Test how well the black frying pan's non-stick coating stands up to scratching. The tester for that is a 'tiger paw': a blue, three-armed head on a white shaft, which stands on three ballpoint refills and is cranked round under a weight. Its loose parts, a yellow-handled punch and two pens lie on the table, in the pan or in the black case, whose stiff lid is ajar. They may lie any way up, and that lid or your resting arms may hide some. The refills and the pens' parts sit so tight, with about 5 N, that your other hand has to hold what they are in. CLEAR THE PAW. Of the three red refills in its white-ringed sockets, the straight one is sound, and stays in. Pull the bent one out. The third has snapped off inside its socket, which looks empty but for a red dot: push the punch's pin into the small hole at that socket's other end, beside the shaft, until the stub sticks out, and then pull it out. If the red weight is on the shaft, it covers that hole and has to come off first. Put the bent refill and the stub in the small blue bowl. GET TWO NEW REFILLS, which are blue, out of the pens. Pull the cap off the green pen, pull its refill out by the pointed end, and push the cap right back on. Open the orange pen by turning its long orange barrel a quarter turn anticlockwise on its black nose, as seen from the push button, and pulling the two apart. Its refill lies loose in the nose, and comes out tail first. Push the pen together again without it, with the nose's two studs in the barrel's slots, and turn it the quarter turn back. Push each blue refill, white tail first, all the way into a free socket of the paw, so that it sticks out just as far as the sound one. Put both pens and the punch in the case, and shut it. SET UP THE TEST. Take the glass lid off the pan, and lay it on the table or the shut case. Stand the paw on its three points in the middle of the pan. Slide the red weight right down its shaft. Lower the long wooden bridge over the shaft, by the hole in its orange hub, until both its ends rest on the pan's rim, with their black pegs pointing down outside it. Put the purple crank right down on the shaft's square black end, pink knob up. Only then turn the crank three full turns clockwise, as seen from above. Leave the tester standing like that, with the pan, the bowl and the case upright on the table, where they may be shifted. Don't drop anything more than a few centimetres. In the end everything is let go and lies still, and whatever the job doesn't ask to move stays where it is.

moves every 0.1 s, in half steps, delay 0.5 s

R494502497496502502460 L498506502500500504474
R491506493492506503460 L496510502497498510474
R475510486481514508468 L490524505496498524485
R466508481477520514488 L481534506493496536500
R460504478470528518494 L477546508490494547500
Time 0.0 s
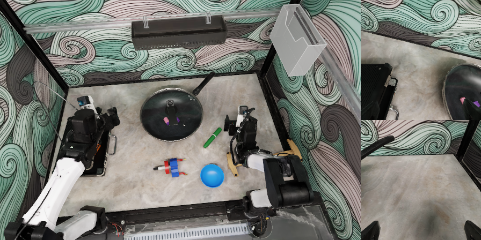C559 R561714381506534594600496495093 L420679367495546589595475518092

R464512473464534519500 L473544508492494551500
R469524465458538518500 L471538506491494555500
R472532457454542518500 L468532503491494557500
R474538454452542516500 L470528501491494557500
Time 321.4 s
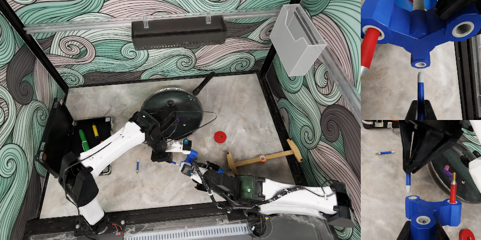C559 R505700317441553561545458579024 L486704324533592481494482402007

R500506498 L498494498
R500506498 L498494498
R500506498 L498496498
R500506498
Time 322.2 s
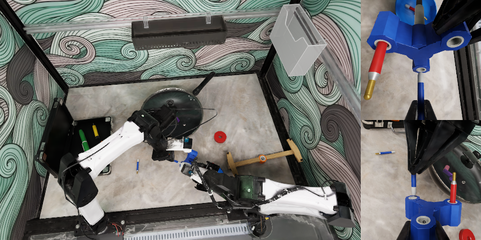C559 R505700317441553561545459579024 L487702324537591481493482402007

L498504498
L498504498
L498504500
L498504500
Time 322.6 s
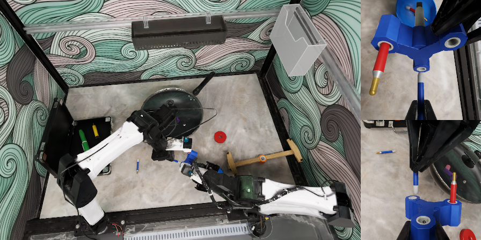C559 R505701317441554561544459580024 L487702324537591481493483402007

L498504500
L500504498
L498504500
R498498502 L498504500
R498494502 L498504500
R496492504 L498504498
R494490501
R492486503500498502490
R492484503
R492480503
R490480503
R490478503
R490478503
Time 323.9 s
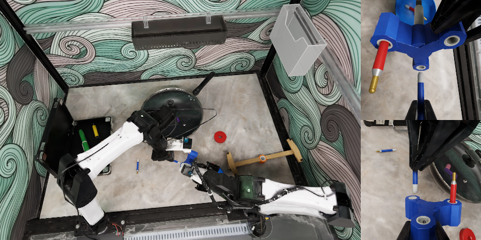C559 R505701316442554560543458580024 L487702324537591481493482402007

R488474505499500506490
R486470505499500506490
R484470505499500506490
R484470505501500506490
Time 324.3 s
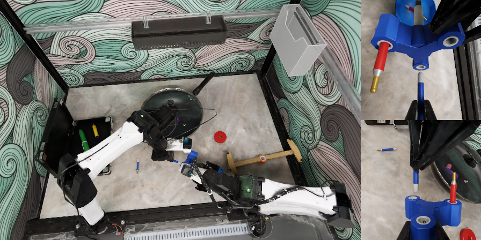C559 R505702317442555560542458580024 L487702324537591481493482402007

R486474503501500506490
R488474503501500506490
R490474503501500508490
R490472503501500508490
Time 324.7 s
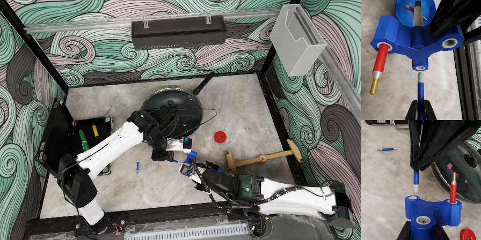C559 R504701317442555559542458580024 L487702324537591481493482402007

R490474503501500508490
R490474503501502508490
R490476503501502506490
R492484503
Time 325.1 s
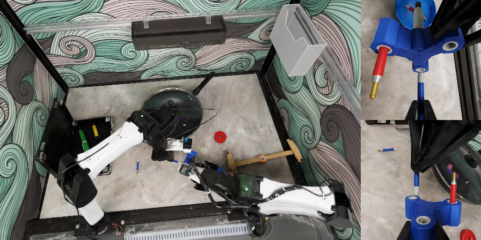C559 R504701317442556559542458581024 L487702324537591481493482402007

R496490502
R498490502
R498490502
R498490504
R498490504
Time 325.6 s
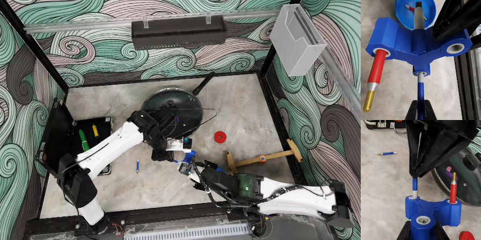C559 R503699317441555559542459581024 L487702324536591481494482402007

R498490504
R498492502
R498492502
R498492502
R498494504
R498494502
hold
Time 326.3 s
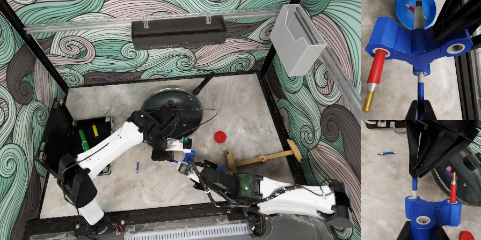C559 R503699317441555559543459580024 L487702324536591481494482402007

R500506498
R502506500
R502506500
R502506498
R500506498
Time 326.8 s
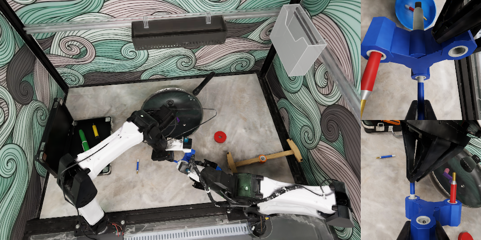C559 R502697318441553560544459580024 L487702324537591481493482402007

R500504498
R500504500500500500490
R498502500502500502490
R496500500504502502490
R488490499505502506490 L502502500
R480478500507502513490 L506502501500502500495
R468456501506500521490 L512506497498502498495
R458438502506498529490 L516506497498504496495
R456432502505498531490 L518506496496504496495
R450418502505498535490 L523506492495504494495
R446406501507496539490 L527506490495506492495
R444396501506496543490 L531506489493506489495
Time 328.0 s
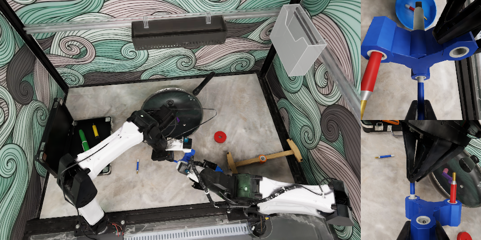C559 R502697318442553562545457579024 L487702324536591481494483402007

R444390499506496547490 L535506487493506487495
R444386499508496549490 L537508487493506487495
R448396498506496545490 L531508489493506489495
R452400498506496543490 L529510488493506491495
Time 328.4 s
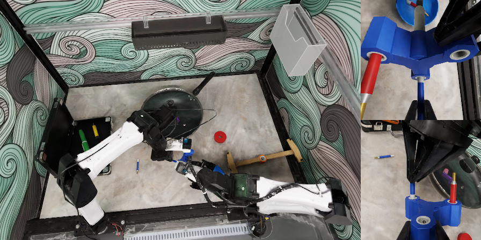C559 R500698318443553562544457578024 L486703324534592482494483402007

R450398498506496545490 L529510488493506491495
R448392498506494547490 L531512489493506491495
R450392498506494547490 L531510489493506491495
R450392496506494547490 L531510489493506491495
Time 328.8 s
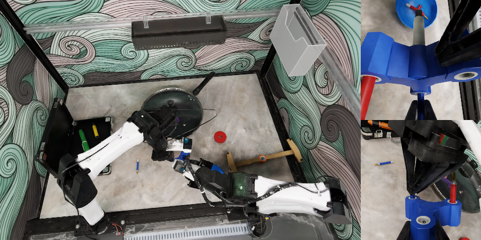C559 R498695318441551562546458578024 L487702324536592482493483402007

R450392496506494547490 L531510489493506491495
R450392496506494547490 L531510489493506491495
R450392496508494547490 L531510489493506491495
R450392496508494547490 L531510489493506489495
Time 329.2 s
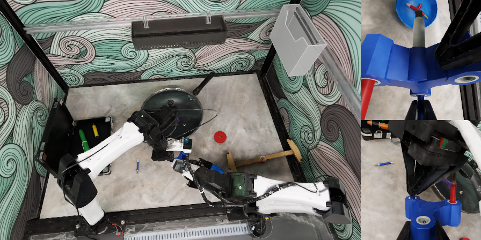C559 R498695318441551563546458578024 L487702324535592482493483402007

R450392496508494547490 L531510489493506489495
R452392496508494547490 L531510489493506489495
R456404496507494541490 L529510488493506491495
R462416497505496537490 L525508490495506492495
R474444498504496524490 L517506493496504496519
R486472499503498514490 L508502497498502498519
R488476499501498510490 L508502499498502498514
R496496498500498502490 L504500498498502498500
R502510498500498496490 L502498500500500500500
R502508498
R502508498
R502508498 L496484506
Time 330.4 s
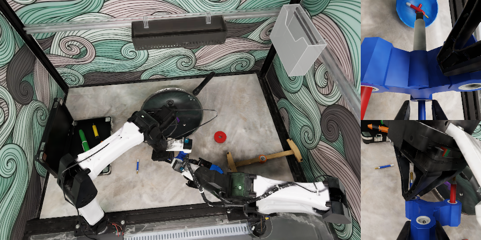C559 R497694319440550563548459578024 L487702324535592482493484402024

R502508498 L489468507
R502508498 L479442512502498498500
R504512496 L473422516
R506514497499498494490 L473436510
R506514497499500494490 L468446501500488500500
R506516499499500494490 L463458491500478502500
R506516499499500494490 L457458492504464500500
R504514498499500494490 L453456492508454497500
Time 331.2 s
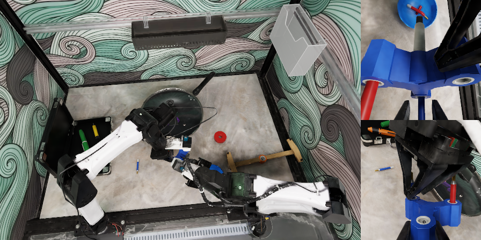C559 R497693319439548563548459578024 L485696326536592484494485401024

R504508498 L455474492510446497500
R502504498 L460490501512444495500
L465510509512442495500
L468520517514440495500
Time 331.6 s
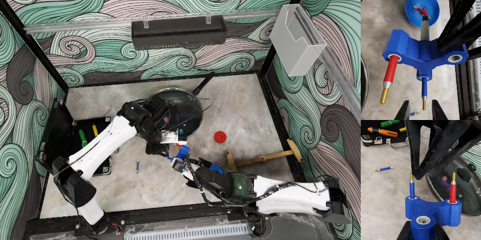C559 R497694319439549563548459578024 L481690327537592487502486401024

L470530522517440493500
L470536524519438492500
L470540524521438492500
L474540526521440490500
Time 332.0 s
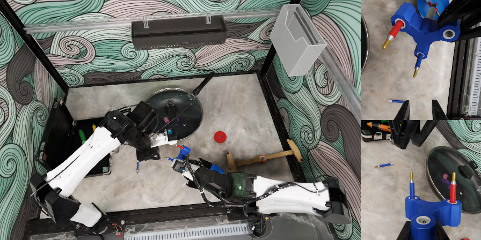C559 R498695318441550563547459578024 L473690322537593499526488404024

L475538530523440490500
L476538528523440490500
L476534526523440490500
L474530528525438490500
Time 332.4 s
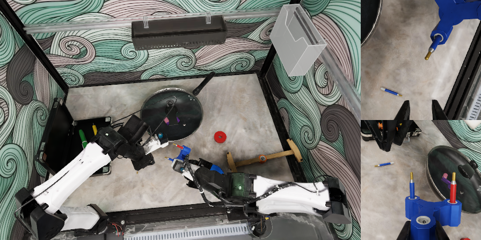C559 R498695318441551563547458578024 L466699321534593512552492415024

L472528528525438490500
L472528528525438490500
L468530525523438490500
L468530525523436490500
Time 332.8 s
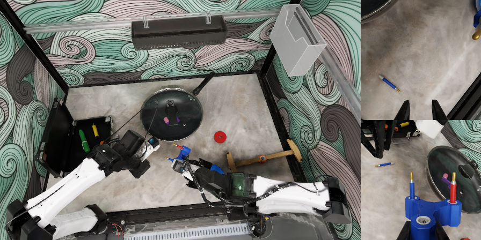C559 R498695318441551563547458578024 L460710320528592528575497434024

L466534525523438492500
L470532524523442492500
L478520524523452492500
L482512525521458492500
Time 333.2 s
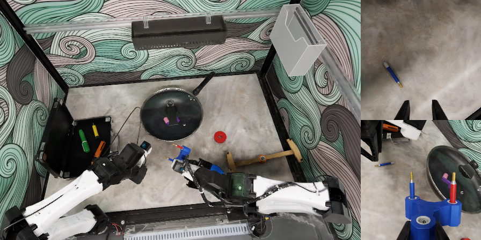C559 R498695318441551563547458578024 L455718320520590538588500453024

L486508525521464492500
L486512521519468494500
L487512517514474495500
L488510517514478497500
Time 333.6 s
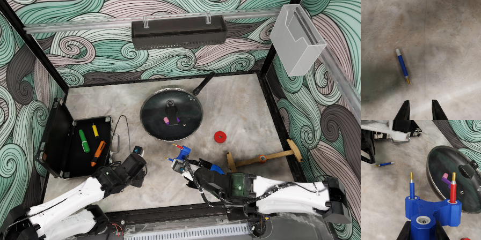C559 R498695318441551563547458578024 L449727320508588547598502479024

L490504517512482497500
L493506515512484499500
L491506513512484499500
L491508511510484499500
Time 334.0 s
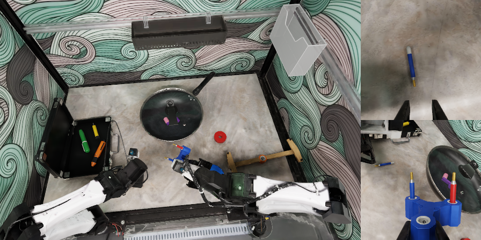C559 R498695318441551563547458578024 L447730320504586551600501491024

L491504511510486499500
L495498514510490499500
L497494514510492501500
L497494512508494501500
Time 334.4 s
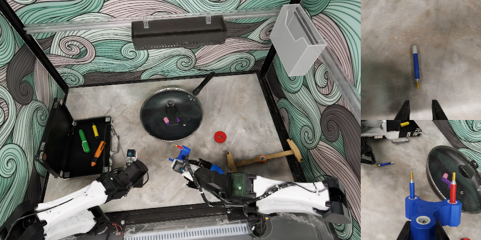C559 R498695318441551563547458578024 L446732321501585553600500498024

L497494512508496503500
L497492512508496501500
L497494510506498501500
L499496506
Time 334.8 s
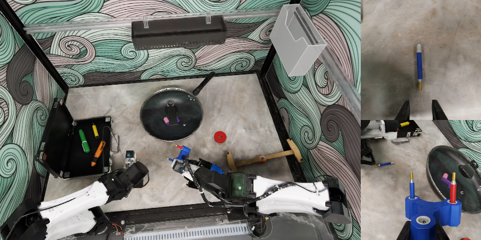C559 R498695318441551563547458578024 L445733321499584554600500502024

hold
hold
hold
hold
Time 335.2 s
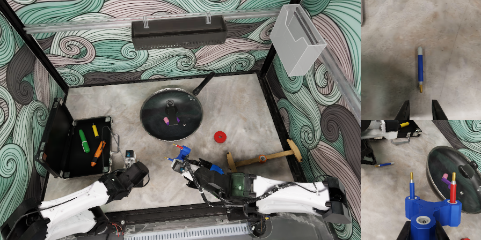C559 R498695318441551563547458578024 L445733322499583556600500503024

hold
L500508504
L499514510
L500528518
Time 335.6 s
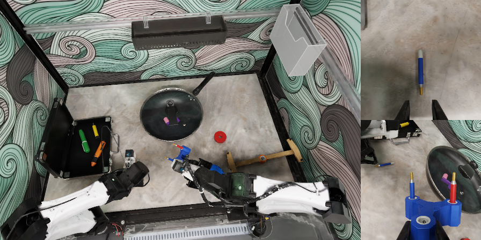C559 R498695318441551563547458578024 L445732322498582557600500503024

L500534522
L504534524
L512522521
L516516519501506494500
L517514517501506494500
L513516513498504496500
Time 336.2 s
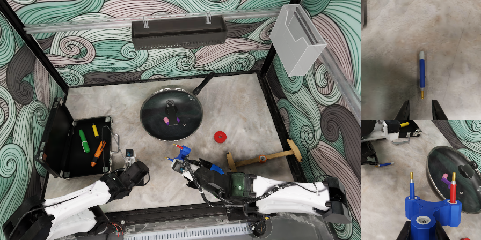C559 R498695318441551563547458578024 L443737324496583556600502505024

L511518511498504496500
L511516511498504496500
L509512507498504496500
L509510507498504496500
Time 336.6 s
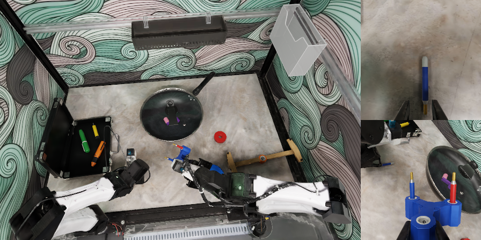C559 R498695318441551563547458578024 L444740327496582557600502505024

L508510505496506496500
L506510503496504496500
L506508499496504498500
L508506497496506498500
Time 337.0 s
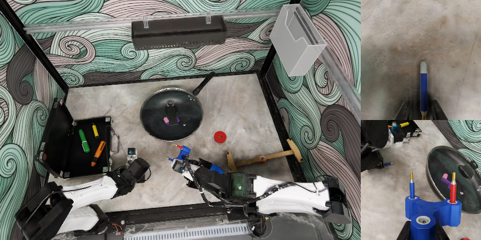C559 R498695318441551563547458578024 L444742329496582557600502505024

L508506497496506498500
L508506497496504498500
L506506497
L502506496
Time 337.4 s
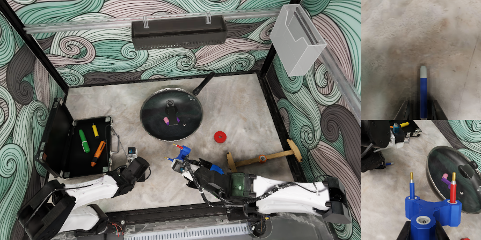C559 R498695318441551563547458578024 L444742330496582558600501505024

L503506494
L501506494
L501506494496502500477
L500506496496502500477
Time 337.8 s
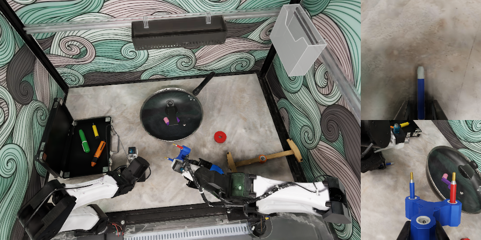C559 R498695318441551563547458578024 L445742330498582558600500504024

L501504494496502500491
L501504494496500500495
L501504494496500500495
L499504494496500500495
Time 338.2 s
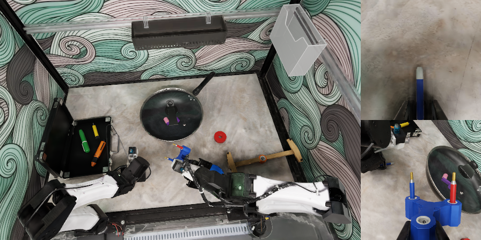C559 R498695318441551563547458578024 L445742330497581558600501504008

L499504494
L499504494
L501504494
L499504494
L499504494
L501504494
L499504494
L499504494
L499494494
L499482494
L501456490494504499495
L503428488494506499495
L508410481492516499495
L510406473488526501495
R494502499502496500490 L510416455482536504495
